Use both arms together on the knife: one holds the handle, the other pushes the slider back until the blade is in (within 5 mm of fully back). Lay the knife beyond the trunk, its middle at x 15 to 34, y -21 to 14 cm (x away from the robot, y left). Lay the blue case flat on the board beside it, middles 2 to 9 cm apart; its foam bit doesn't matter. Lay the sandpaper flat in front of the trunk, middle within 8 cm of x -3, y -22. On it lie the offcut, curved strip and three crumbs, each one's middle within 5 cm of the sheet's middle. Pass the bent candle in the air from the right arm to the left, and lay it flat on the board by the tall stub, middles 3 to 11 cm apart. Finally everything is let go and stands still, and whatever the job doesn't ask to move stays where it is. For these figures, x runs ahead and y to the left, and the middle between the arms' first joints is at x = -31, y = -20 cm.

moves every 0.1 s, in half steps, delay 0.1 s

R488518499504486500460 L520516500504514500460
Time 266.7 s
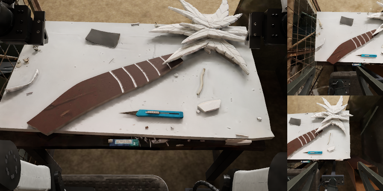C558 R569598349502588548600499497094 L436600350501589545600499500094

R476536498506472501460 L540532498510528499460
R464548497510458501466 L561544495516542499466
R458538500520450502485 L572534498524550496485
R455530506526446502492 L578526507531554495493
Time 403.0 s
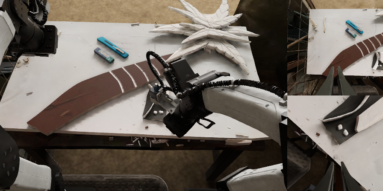C558 R526667330487598512568500573017 L439624365501589546600500499009

R499530492494492499500
R497530490494492497500
R497528490494492497500
R497526490494492497500
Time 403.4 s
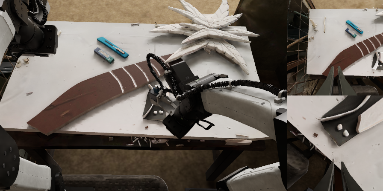C558 R526669330487598513567499574017 L439624365501589546600500499009

R497524492494494499500
R497522490494494499500
R497522490494492499500
R497522490494492497500
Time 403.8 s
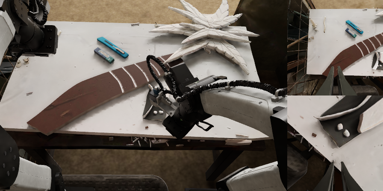C558 R526671330487598513567499574017 L439624365501589546600500499009

R497518490494492497500
R497518490494492497500
R497516490494494497500
R499516488494494497500
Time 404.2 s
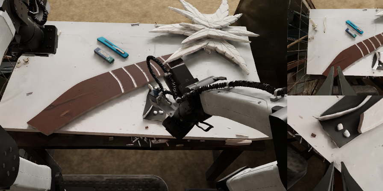C558 R526671331487598513567499574017 L439624365501589546600500499009

R499514490494494497500
R499508492496494500500
R496504496
R496504496
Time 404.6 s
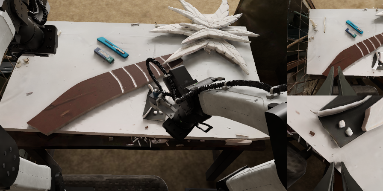C558 R526673330488599511566500575017 L439624365501589546600500499009

R496504496
R496504496
R496504496
R496504496
R496504496
R496504496
R496504496
R496504496
R498504496498500500495
R496504496498500500495
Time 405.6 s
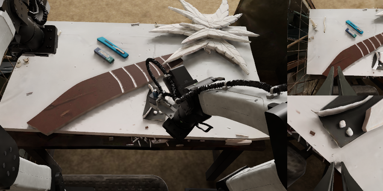C558 R526673330488599511566499575016 L439624365501589546600500499009

R496504496498500502494
R498504496498500500495
R498504496498500500495
R500504498498500500495
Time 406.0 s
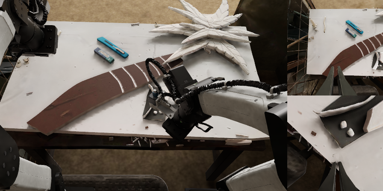C558 R526673330487599511565501576006 L439624365501589546600500499009

R502504498
R502504498
R502504498
R502504498
R502480500498500498506
R502456500
R488440523
R474428548
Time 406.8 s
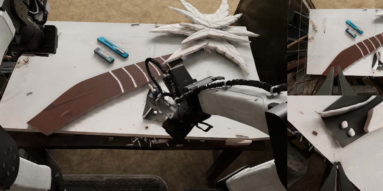C558 R525671330487599510565501576004 L439624365501589546600500499009

R471438552
R472462550
R474482546494500495500
R469486552494500495500
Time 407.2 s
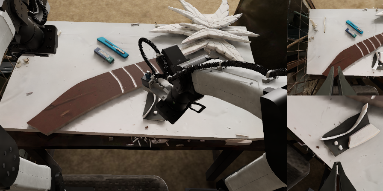C558 R520664340486598512565500576004 L439624365501589546600500499009

R477482538
R481486532
R486492525
R484498527
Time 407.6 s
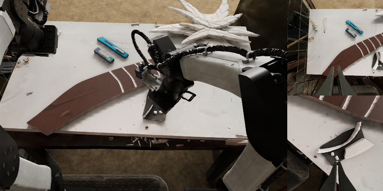C558 R516665347487599510565501576004 L439624365501589546600500499009

R488494519
R491494513
R493496509
R495500510
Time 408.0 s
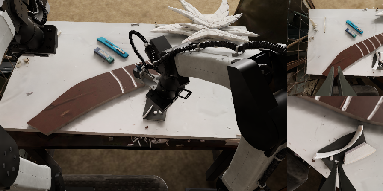C558 R515668348488599508565502576004 L439624365501589546600500499009

R495498510
R495494510
R495490508
R497490506
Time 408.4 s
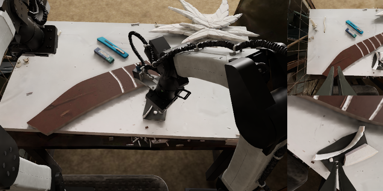C558 R515669349488599508565502576004 L439624365501589546600500499009

R497490506
R497492506
R497498506
R497504506
R497506506
R500510504
R502516500
